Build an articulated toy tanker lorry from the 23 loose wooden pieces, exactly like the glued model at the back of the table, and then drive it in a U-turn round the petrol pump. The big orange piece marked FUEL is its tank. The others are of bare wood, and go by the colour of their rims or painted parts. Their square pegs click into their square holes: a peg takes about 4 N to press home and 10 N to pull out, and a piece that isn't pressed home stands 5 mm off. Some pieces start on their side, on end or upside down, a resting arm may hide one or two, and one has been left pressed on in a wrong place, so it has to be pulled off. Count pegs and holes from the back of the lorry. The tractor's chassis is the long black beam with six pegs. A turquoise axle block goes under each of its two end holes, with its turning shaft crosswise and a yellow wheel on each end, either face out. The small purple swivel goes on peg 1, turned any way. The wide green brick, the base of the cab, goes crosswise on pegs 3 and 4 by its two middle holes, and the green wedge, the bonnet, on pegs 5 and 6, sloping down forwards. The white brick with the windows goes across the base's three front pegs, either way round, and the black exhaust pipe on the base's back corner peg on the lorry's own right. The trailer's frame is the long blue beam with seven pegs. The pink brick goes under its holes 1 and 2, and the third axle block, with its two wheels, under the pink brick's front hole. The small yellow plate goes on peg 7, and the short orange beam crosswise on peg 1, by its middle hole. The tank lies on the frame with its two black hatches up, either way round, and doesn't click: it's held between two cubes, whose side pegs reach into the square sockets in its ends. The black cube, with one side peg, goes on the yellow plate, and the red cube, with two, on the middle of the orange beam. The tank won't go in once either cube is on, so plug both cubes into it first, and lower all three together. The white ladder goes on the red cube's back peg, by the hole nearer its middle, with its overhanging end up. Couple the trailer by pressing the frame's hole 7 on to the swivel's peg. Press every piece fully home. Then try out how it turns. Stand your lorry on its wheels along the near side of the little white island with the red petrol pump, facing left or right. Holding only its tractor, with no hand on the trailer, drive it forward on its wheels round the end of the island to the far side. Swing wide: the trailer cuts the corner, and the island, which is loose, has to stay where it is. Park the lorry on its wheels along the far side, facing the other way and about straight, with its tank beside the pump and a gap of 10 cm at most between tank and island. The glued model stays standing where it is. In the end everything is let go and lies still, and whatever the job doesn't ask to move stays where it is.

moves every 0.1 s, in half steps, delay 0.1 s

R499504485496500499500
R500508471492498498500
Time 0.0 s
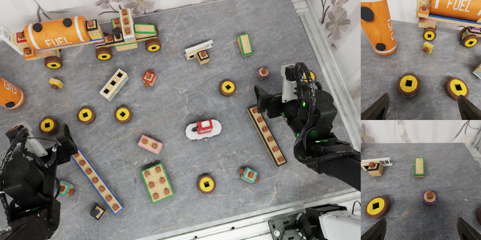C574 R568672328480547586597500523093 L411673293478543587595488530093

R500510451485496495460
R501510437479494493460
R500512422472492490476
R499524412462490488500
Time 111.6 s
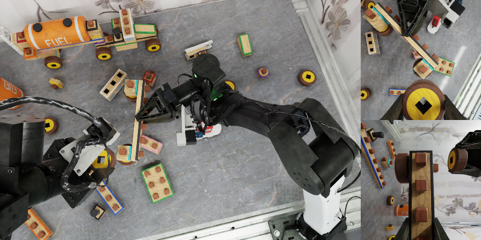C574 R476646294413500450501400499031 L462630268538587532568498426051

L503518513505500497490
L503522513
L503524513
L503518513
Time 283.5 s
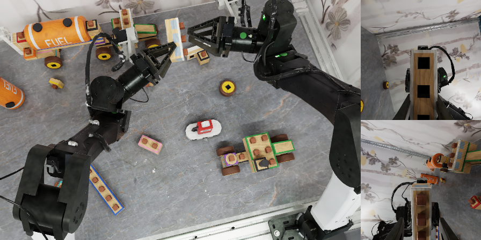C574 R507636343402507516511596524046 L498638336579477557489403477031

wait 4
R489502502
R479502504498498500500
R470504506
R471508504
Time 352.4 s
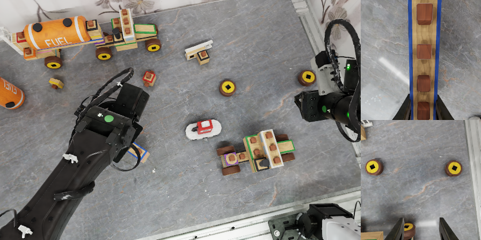C574 R582655310493587550599499515047 L460671285481597512558501581031

L470496467488560487490
L475494474492562488490
L476494477495562487490
L478494477497562487490
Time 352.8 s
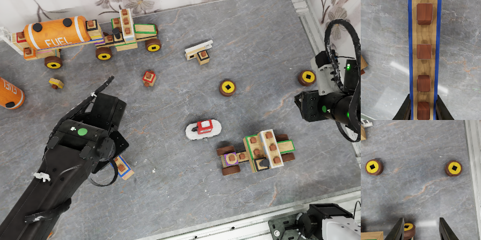C574 R582655310493587550599499515047 L453669278487599509577504564031

L478494479499562487490
L478494479501564488490
L480492479503564488490
L479492481504564489490
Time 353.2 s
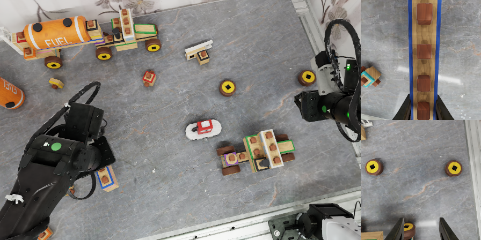C574 R582655310493587550599499515047 L447668273493599511591502541031

L479492481506564489490
L479490483508564491490
L479490483510564492490
L479488483512564492490
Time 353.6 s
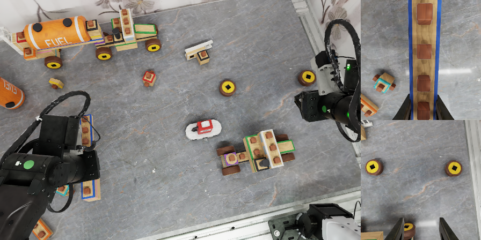C574 R582655310493587550599499515047 L442666268499599513599499515031

L479488481514564493490
L478486481514562493490
L478486481514560493490
L480490479513556495490
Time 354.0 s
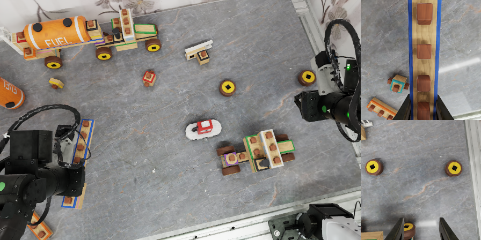C574 R582655310493587550599499515047 L436663264503598519599499489031

L484496478511552496490
L495500485507540495490
L500508492508534493490
L503516497506528493490
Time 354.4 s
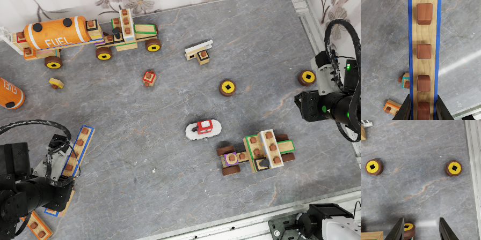C574 R582655310493587550599499515047 L431662259506597522596501470031

L504520499506524493490
L506512510508520491490
L508510518510514492490
L508510520510510492490
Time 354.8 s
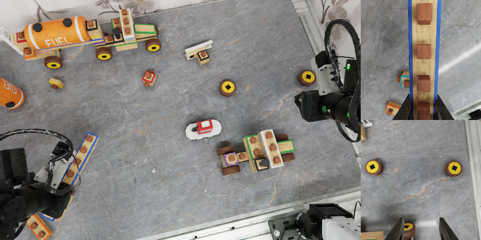C574 R582655310493587550599499515047 L430665257508598520592500462031

L510514519510508492490
L508514518508506491490
L508508520508506491490
L508502520508504491490
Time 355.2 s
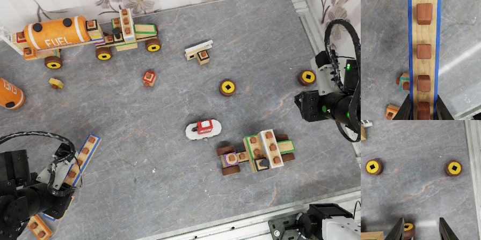C574 R582655310493587550599499515047 L430667257508597521592501460031

L508500520508504491490
L508502518506504491490
L509502516506504491490
L509502516506504491490
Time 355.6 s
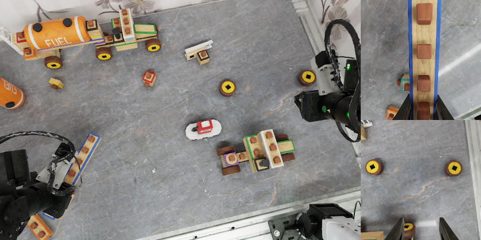C574 R582655310493587550599499515047 L430667257508597522591501460031

L509502514504504493490
L508504510503502495490
L505504505
hold
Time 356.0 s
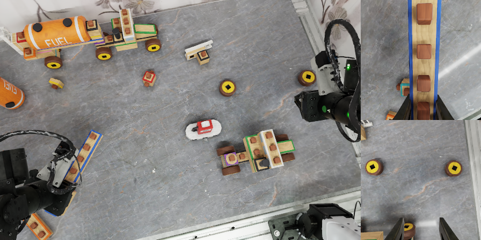C574 R582655310493587550599499515047 L431667259512596524591499458031

hold
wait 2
L489502502
L478504508
L471506512502500502490
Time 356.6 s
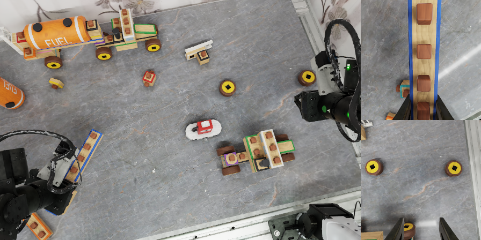C574 R582655310493587550599499515047 L431668259512596524591499459031

L472502516
L478494518508504502490
L482494519508504502490
L482492519506502501490
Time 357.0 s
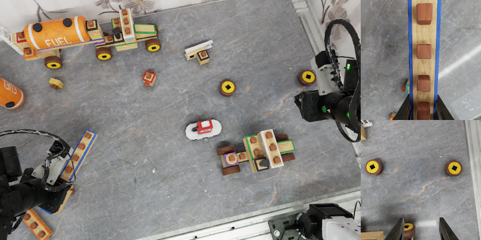C574 R582655310493587550599499515047 L427669260512596524591499459031

L484492519506502501490
L484490519506502501490
L483486521507502504490
L488484520507502504490
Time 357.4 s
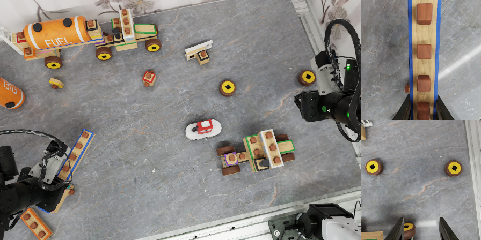C574 R582655310493587550599499515047 L425671260512596524591498459031

L492484519508502502490
L495484515506502501490
L495484513
L495484513
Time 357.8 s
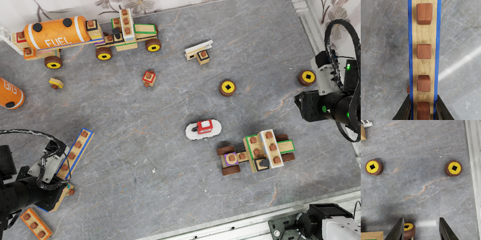C574 R582655310493587550599499515047 L424671261512596524591499458031

L495484513
L496488509
L499494504
hold
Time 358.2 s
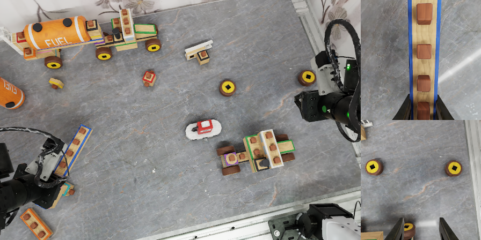C574 R582655310493587550599499515047 L423669263512596527591501458031

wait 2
L500504498
L500508498
L500510498
L500512498
L500512498
L500510498
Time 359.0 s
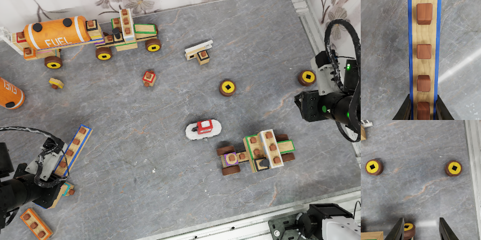C574 R582655310493587550599499515047 L423669263512596526591501458031

L500510498
L501512496
L501510496
L501510496
L501508494
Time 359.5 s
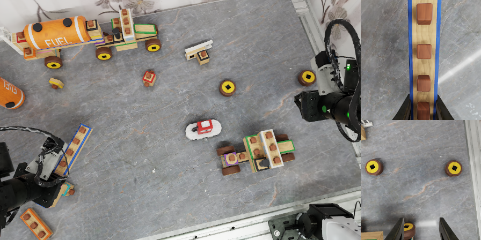C574 R582655310493587550599499515047 L423670263512596527591501458031

L500506498
hold
hold
hold
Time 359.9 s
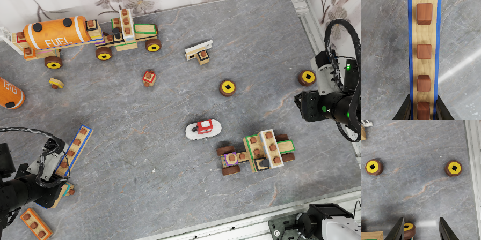C574 R582655310493587550599499515047 L423670263512596527591501458031

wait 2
L500502498
L500504498
L500504500498498500490
L500506500
L500506502496498499490
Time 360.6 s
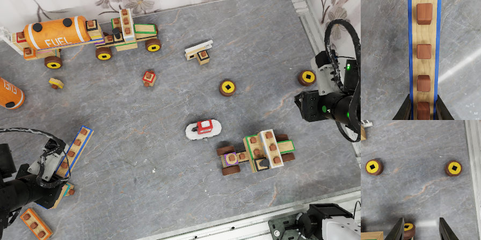C574 R582655310493587550599499515047 L423671263512596526591500458031

L500506502
L500508502494500499490
L500506502
hold
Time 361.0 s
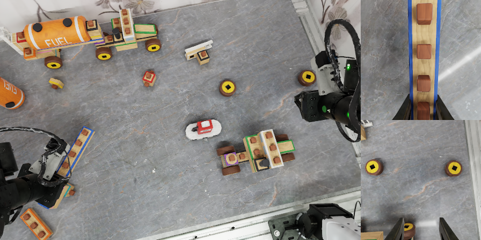C574 R582655310493587550599499515047 L423673263513596524591499458031

L497498503
L499498504
hold
L499498504
L497498503
L499498504
L500496502
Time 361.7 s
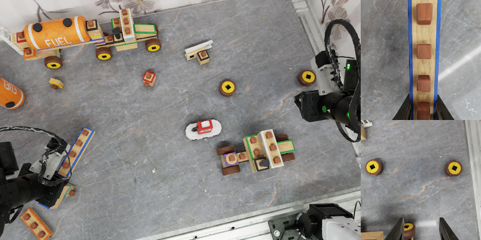C574 R582655310493587550599499515047 L423673263513596523591498458031

L500496502
L500496502
hold
hold
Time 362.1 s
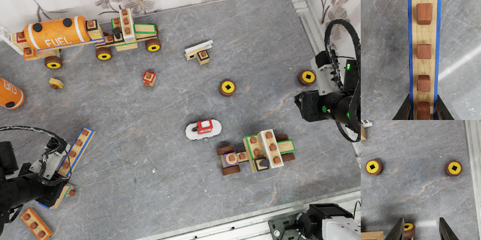C574 R582655310493587550599499515047 L423673263513596523591498458031

hold
L498506498498500500490
L500512492496500499490
L503518488494500499490
L503524484492500498490
L504528482490500498490
L505530478490500498490
L505528478490500498490
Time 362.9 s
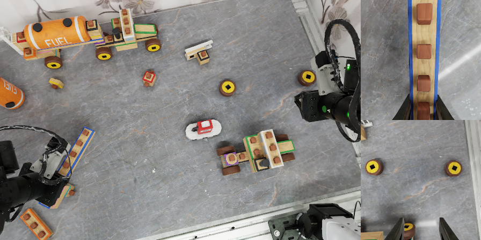C574 R582655310493587550599499515047 L423674263513597522591497458031

L505526478492500500490
L504520482494500499490
L503514488496500499490
L502510490498500500490
L501506494
L502506492
L501506494
L501506494
L501506494
L501506494
L501506494
L501506494
L501506494
L501506494
L501506494
L501506494
L501506494
L501506494
L501500496
L501492496
L500486498
L500480500
L500480500
L500480502
L500484500
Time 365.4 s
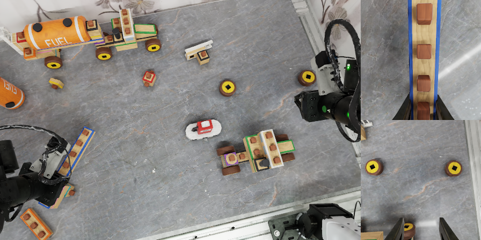C574 R582655310493587550599499515047 L423673263513597522591497458031

L500486500
L500488500
L499488504
L496490507
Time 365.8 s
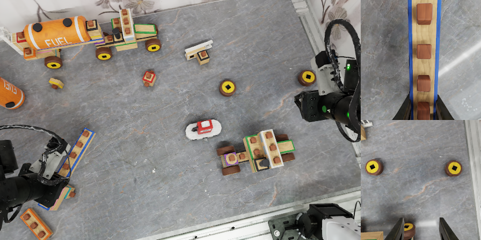C574 R582655310493587550599499515047 L424673262514597520591495458031

L496492507505500503490
L499496506
L499496506
L497496505
L497496505
L497498505
L499498504
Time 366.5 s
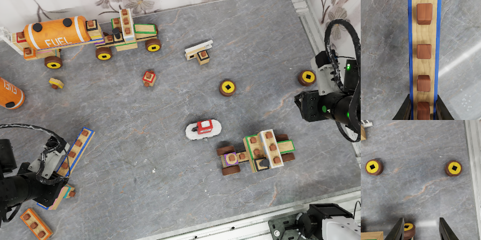C574 R582655310493587550599499515047 L423672262513597520591496458031

hold
hold
L501504496
L501504496
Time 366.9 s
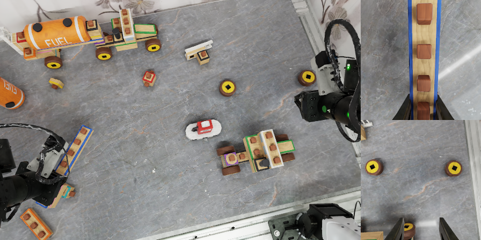C574 R582655310493587550599499515047 L423671263512597522591498458031

L503504495
L503502495500500500490
L503502495504500501490
L503500497
L502498498506500501490
hold
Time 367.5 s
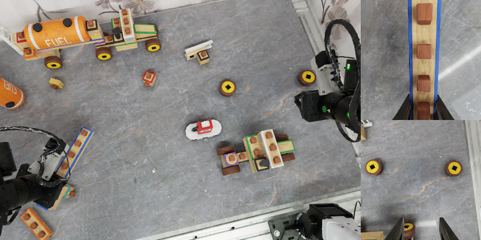C574 R582655310493587550599499515047 L423671262512596524591499458031

hold
hold
hold
hold
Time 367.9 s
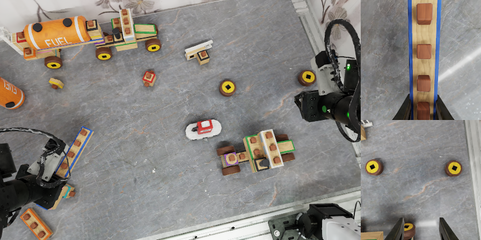C574 R582655310493587550599499515047 L423671262512596525591500458031

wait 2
L500502500
L500504502
L500506502496500499490
L500506502
L500510502
L500510502494500499490
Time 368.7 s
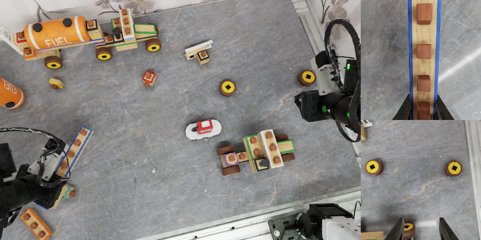C574 R582655310493587550599499515047 L423671263511596525591500458031

L500512502492500498490
L500516502493500496490
L500516502493500496490
L500516502492500498490
L500516502494500499490
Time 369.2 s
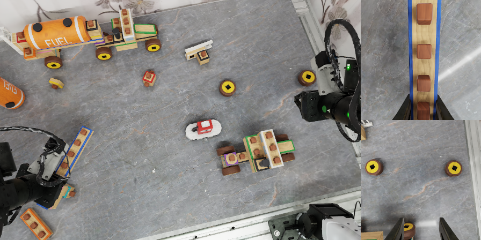C574 R582655310493587550599499515047 L423671263512596524591499459031

L500514502494500499490
L500514502
L500516502
L500514500
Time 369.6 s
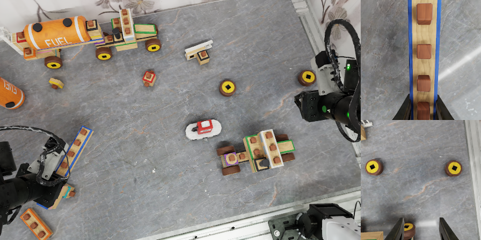C574 R582655310493587550599499515047 L423672263512596524591499459031

L500514500
L500514500
L500514500
L500514500
L500514500
L500514500
L500516500
L500520500
L500520500
L500522500
L500522500
L500524500
L500524500
L500524500
L500522500
L500524500
L500524500
L500522500
L500524500
L500524500
L500522500
L500524500
L500524500
L500524500
L500524500
L500512500500502500490
L500502498506500501490
L500496498507502504490
L501490496511502504490
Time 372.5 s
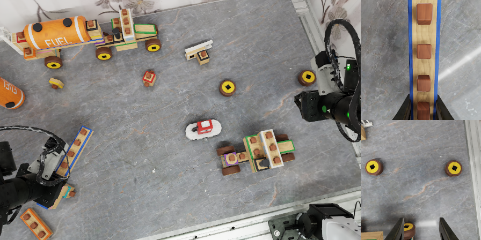C574 R582655310493587550599499515047 L423671263512596524591499459031

L500492498507502504490
L500492500
L500492502
L500492502
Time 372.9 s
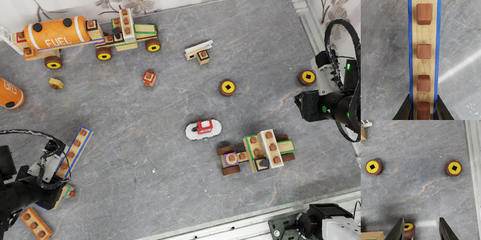C574 R582655310493587550599499515047 L423671262511596527591501459031

L500492502
L500492502
L500492502
L500494502
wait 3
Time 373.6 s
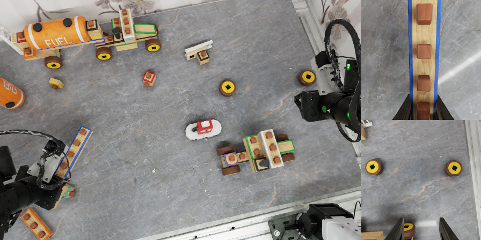C574 R582655310493587550599499515047 L423670262510595528591502459031

hold
L498500500
L497500497500498500490
L497500497
L497500497
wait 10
L500502498
L500504498
L500506498498500498490
L500506500
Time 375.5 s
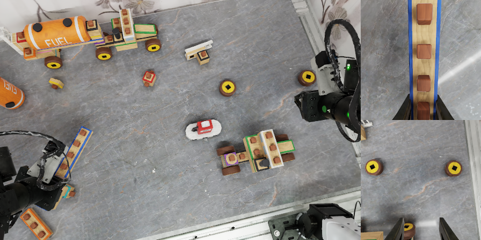C574 R582655310493587550599499515047 L423671262510596528591502459031

L501506504497500497490
L503510505
L501512504495500497490
L503514505493502496490
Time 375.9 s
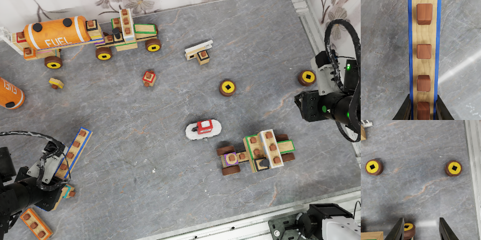C574 R582655310493587550599499515047 L423671262510596527591502459031

L503512507495502497490
L501512504495502497490
L503512505
L503512505
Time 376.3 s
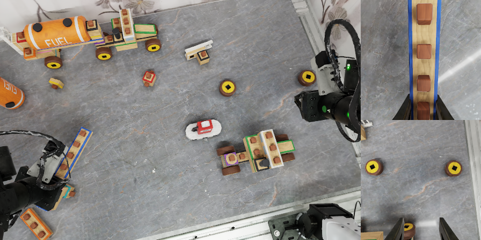C574 R582655310493587550599499515047 L423671262511596526591501459031

L503512505
L501512504
L503512505
L503512505
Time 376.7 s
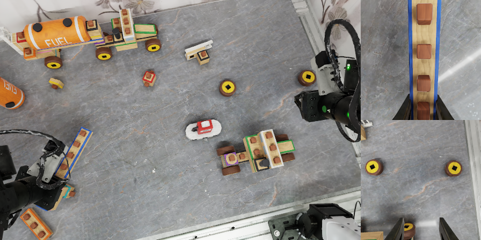C574 R582655310493587550599499515047 L423671262511596526591501459031

L503512505
L501510504
L501512504
L503512505
L503512505
L503504505500502500490
L503498505502502500490
L503496505504502501490
L503492503506502501490
L515488497
L526484493
L524484495502502500490
L526486491
L523490489
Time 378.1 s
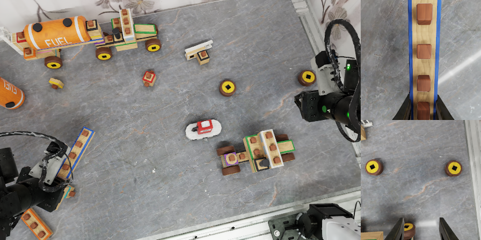C574 R582655310493587550599499515047 L425670261511595528591502458031

L523488487496498499490
L521488486
L517490489
L517490489
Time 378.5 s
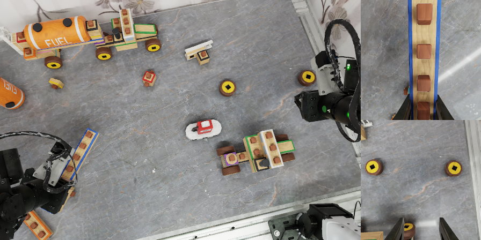C574 R582655310493587550599499515047 L428669260511596527591501458031

L519490490
L519490490498498500490
L514492491
L508494491
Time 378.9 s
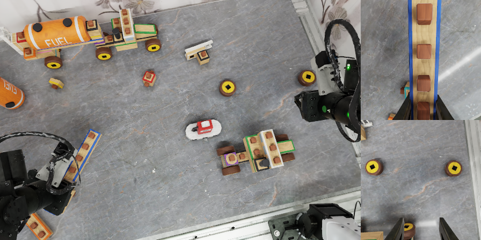C574 R582655310493587550599499515047 L430668259511596526591501458031

L506494493
L505494495
L505494497
L505494497
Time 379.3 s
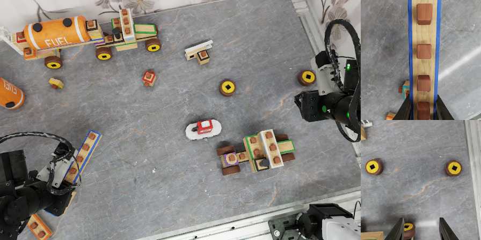C574 R582655310493587550599499515047 L430668259511596525591500459031

L504494499
L502496498
hold
hold
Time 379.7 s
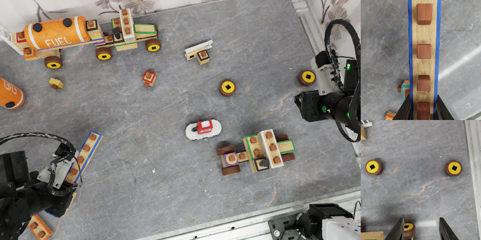C574 R582655310493587550599499515047 L431667258511596525591500459031

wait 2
L488500508
L477502511504500499490
L475504513
L474504517
L479506520505504497490
